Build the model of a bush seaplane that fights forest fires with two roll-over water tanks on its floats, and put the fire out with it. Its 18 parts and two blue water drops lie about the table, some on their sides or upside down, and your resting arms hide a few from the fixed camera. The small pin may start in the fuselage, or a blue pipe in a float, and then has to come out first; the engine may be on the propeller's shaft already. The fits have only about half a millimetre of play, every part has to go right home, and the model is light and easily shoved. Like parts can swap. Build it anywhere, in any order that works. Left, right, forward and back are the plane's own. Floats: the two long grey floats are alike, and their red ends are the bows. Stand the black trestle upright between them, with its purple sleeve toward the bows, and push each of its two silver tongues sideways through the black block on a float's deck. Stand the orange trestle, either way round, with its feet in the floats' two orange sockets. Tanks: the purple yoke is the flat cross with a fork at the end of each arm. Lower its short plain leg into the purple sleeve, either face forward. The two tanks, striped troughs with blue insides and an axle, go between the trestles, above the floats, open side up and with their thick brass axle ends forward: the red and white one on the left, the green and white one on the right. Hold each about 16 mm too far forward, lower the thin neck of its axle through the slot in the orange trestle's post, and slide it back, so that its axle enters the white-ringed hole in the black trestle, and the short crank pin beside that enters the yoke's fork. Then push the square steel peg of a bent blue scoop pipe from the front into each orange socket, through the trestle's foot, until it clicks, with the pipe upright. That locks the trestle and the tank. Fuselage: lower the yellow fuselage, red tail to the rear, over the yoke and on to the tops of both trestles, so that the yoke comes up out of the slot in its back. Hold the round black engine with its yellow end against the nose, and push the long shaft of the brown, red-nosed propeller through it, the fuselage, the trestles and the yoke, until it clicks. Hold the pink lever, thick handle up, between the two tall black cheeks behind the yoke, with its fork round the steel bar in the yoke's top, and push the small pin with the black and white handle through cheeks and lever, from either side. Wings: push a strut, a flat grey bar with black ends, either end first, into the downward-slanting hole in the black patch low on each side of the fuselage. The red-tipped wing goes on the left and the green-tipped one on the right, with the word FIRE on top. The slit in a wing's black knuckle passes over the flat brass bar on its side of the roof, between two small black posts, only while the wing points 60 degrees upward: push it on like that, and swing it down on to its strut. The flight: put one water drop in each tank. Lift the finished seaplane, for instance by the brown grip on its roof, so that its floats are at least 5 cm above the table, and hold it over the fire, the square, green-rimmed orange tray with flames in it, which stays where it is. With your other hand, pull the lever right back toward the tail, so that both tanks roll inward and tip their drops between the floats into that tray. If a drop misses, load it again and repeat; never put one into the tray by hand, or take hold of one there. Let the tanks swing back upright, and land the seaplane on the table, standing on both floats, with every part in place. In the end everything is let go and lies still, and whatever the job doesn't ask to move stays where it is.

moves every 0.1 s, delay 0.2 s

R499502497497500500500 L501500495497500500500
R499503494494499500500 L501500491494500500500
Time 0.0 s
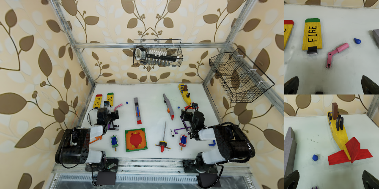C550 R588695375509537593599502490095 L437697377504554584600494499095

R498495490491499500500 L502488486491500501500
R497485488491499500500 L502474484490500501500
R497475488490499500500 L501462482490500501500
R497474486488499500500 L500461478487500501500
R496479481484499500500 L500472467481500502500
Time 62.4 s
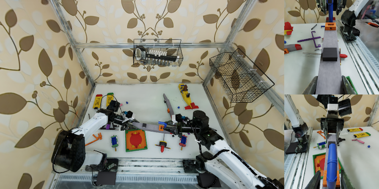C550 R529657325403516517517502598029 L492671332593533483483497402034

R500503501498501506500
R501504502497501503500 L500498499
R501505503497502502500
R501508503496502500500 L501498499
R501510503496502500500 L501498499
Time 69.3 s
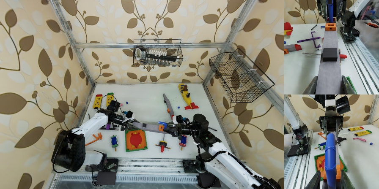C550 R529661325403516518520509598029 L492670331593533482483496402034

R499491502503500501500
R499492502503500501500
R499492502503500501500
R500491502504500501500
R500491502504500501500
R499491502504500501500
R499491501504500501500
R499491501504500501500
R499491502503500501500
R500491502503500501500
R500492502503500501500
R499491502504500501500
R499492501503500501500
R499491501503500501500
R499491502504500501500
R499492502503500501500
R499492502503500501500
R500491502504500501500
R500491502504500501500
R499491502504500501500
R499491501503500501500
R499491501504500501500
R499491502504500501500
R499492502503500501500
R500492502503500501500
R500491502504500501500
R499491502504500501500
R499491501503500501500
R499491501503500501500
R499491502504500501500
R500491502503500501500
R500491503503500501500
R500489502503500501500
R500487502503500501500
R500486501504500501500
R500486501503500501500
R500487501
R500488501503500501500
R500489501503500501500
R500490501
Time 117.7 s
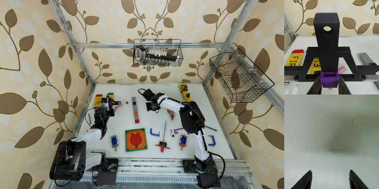C550 R520704387498592538599497514055 L437677379502529596600500498024

R526475512501495504500
R528475512501496504500
R529476511501495503500
R533477510500495503500
R528477508501495503500
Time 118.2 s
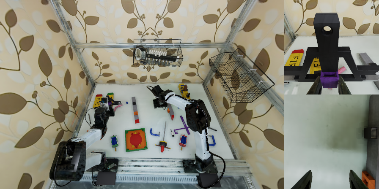C550 R534703392497594535599498514055 L437677379502529596600500498024

R530478509501496503500
R528479509500495503500
R527479509500495503500
R523479508501496503500
R516482510502496503500
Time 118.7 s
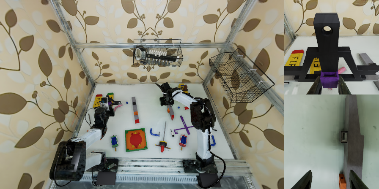C550 R548704396497595531599499514055 L437677379502529596600500498024

R509485510503496503500
R505487509503496503500
R503489510503497503500
R502491510503497503500
R502491510503498503500
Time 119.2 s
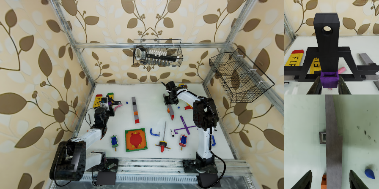C550 R555704398497595531599498514055 L437677379502529596600500498024

R499494509503498503500
R497497507503498503500
R496500507502498502500
R497502505501498502500
R497501504501498502500
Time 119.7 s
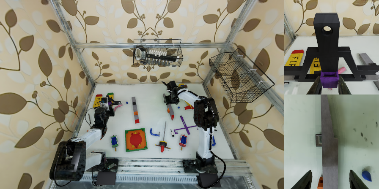C550 R556704399497595532599499514055 L437677379502529596600500498024

R497497503501498502500
R497495503502498502500
R497494503501498503500
R497494503501498503500
R497494503501498503500
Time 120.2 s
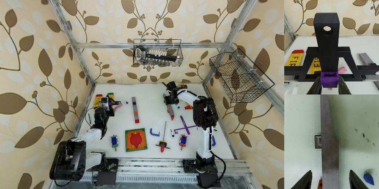C550 R556706399497595531599499514055 L437677379502529596600500498024

R497494503501498502500
R497494503501498502500
R497494503501498502500
R497494503501498502500
R497494503501498502500
R498494503501498502500
R498494503501498502500
R498494503501498502500
R498494504502498502500
R498494504
R499494504
R499494503
R499494503
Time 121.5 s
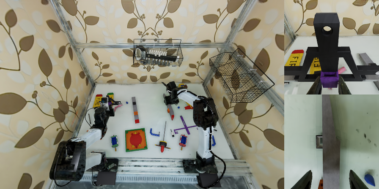C550 R556706399496595531599500515055 L437677379502529596600500498024

R499494503
R498498504
R497501505
R496508505501500500500
R496514505
R497516504
R498513504
R498509503
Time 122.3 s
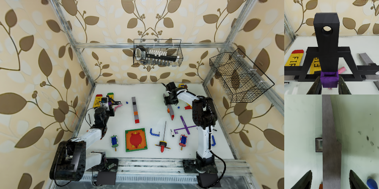C550 R555710400496595531599500515055 L437677379502529596600500498024

R498508504
R499508503
R499507502
R500507501
R500507501500500500500
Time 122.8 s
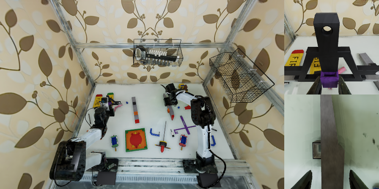C550 R555713401495595532599500515055 L437677379502529596600500498024

R500505501
R500504501
hold
hold
hold
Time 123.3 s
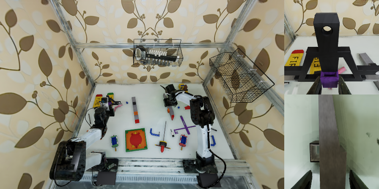C550 R555715401496595531599500515055 L437677379502529596600500498024

R500500501500500500460
R500500501500500500460
R500499501500500500463
R499499501500500500473
R500499501500500500473
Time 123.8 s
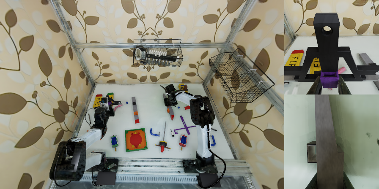C550 R555715401496595531599500515028 L437677379502529596600500498024

R500499501500500500473
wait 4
R499497500 L505500501500498500490
R500494498 L511500502500496500490
R500487498499500501490 L524500503500496500490
R500480498499500503490 L531500504500494500490
R500475498499501504490 L529500504501493499490
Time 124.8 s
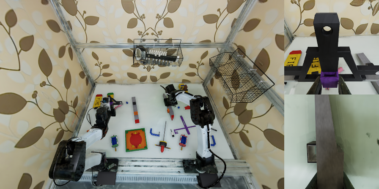C550 R555715401496595531599500515028 L441677379503529596600501496024

R497472498500500508490 L528499505501492499490
R497469498501501511490 L527499505501491499490
R496465498503501514490 L530497506502492499490
R495464499504501512490 L521497504502493499490
R494465497504501514490 L519499504501492499490
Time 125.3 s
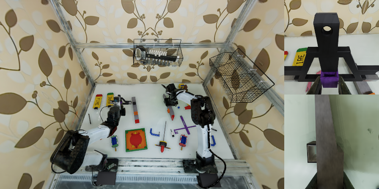C550 R555713400491596527599505515028 L459677380504530595600502495024

R493471494503501516490 L523499504501493499490
R494475492502501519490 L531500505501494499490
R494476495503501516490 L525502502500495499490
R493473498504501517490 L522504502499494500490
R491471498504501518490 L524505502499494500490
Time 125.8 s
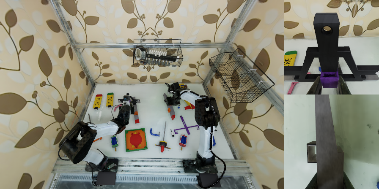C550 R555709397478594526597519513028 L474676382505529596600501495024

R491470496504501520490 L531505503499494501490
R492472497504501517490 L525507501499495501490
R493471497504501518490 L523507501498495502490
R492471497505501519490 L523507502498494502490
R492470495504501520490 L531507503498495502490
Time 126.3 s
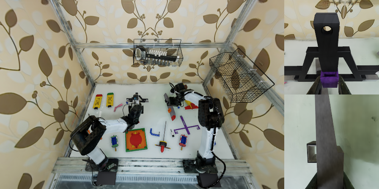C550 R555707395462589525592537510028 L490675383505528596600500495024

R492471497505501517490 L524508501498496502490
R491470498505501518490 L523510500498495503490
R491469497505500519490 L523510501498495503490
R492469495504501520490 L531509503498495503490
R493470497505500517490 L524509501498496503490
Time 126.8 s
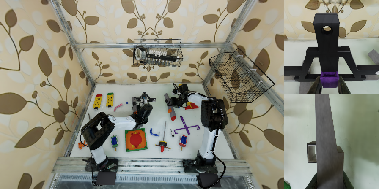C550 R554705393449582526586551507028 L503675384505528596600500495024

R492469496505500518490 L523509500498496503490
R491468496505500520490 L524510501499495503490
R493468494505500522490 L530510503499495503490
R493466493505501525490 L529510501499496503490
R493463492505501528490 L523509500499497503490
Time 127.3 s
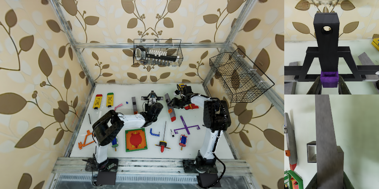C550 R554703391436572526576565504028 L518674386505528596600499495024

R492460491505500530490 L508509500499496504490
R492458492506500531490 L499509500499496504490
R492457492506499532490 L493510500499496504490
R492457491506499532490 L493510500499496503490
R493457491507499530490 L493510500499496503490
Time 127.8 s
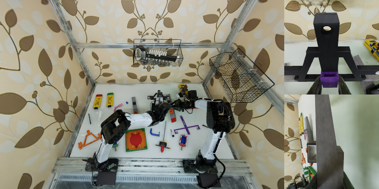C550 R554699386418550530551586497028 L528674387506528596600498494024

R494457491507499528490 L493510500499496503490
R495457492508498524490 L493510500499496503490
R496457494509498522490 L493509500499496503490
R497460494510497519490 L493509500499496503490
R498464493509497517490 L493509500499496503490
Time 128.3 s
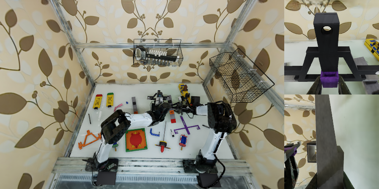C550 R553695383409524534524597493028 L528674387506528596600498494024

R498469492508497514490 L494509500500496503490
R499476491506497513490 L494508500500496503490
R499481490504497511490 L494508500500496503490
R499483491504497510490 L494508500500497503490
R499485492504498508490 L494508500500497503490
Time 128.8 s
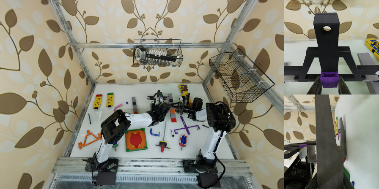C550 R553690382407509535508600496028 L528674387506528596600499494024

R500488492504498505490 L494509500499497503490
R500489493504498503490 L494508500499497503490
R500489494505498502490 L494508500499497503490
R500491495504499501490 L494508500500497503490
R500493495504499500490 L495508500500497503490
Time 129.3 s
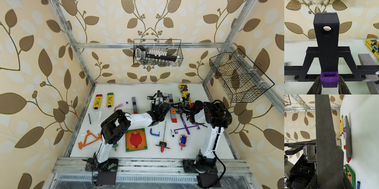C550 R553688381406502535500600495028 L528674387506528596600499495024

R500493495503499500490 L494508500500497503490
R500493495503499500490 L494508500500497503490
R500493495503499500490 L495508500500497503490
R500493495503499500490 L494508500500497502490
R500493495503499500490 L494508500500497502490
R500493495503499500490 L494508500500497503490
R500493496504499500490 L494508500500497503490
R500492498504499500490 L495508500500497503490
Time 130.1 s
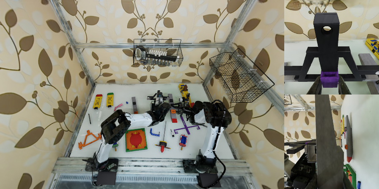C550 R553688380406501534499600495028 L528674387506529596600499495024

R500493499503500500490 L495508500500497502490
R500494500 L494508500500497502490
R500495500 L494508500500497503490
R500495500 L494508500500497503490
R500495500 L495508500500497503490
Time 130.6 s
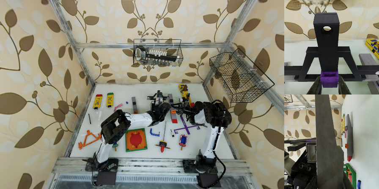C550 R553688379406500534499600497028 L528674387506529596600499495024

R500495500 L495508500500497502490
R500495500 L494508500500497502490
R500495500 L494508500500497502490
R500495501 L495508500500497503490
R500495501 L495508500500497503490
R500495501 L494508500500497503490
R500497501 L494508500500497503490
R501497501 L495508500500497502490
R501497501 L495508500500497502490
R500497501 L495508500500497503490
R500497501 L494508500500497503490
R500497501 L494508500500497503490
R500497501 L494508500500497502490
R500497501 L495508500500497502490
R500498501 L494508500500497502490
L495508500500497503490
L494508500500497503490
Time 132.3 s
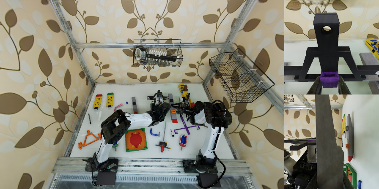C550 R553687379406500534499600498028 L528674387506529596600499495024

L495508500500497503490
L495508500500497502490
L495508500500497502490
L495508500500497502490
L494508500500497503490
L495508500500497503490
L495508500500497503490
L495507500500497502490
L495506500500497502490
L496506500500497502490
